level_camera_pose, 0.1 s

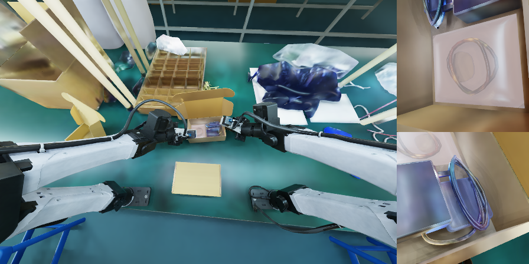R 135 494 232, -60 69 40, 28 -28 92, 0. L -67 510 221, 57 71 41, 4 47 -88, 0. Camera 554, -1 92 40, 100 1 0
R534624308440569540528472592000 L483627305557571541504547412000

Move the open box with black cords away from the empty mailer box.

R532627302435569532523478595000 L484628306558570541504548412000
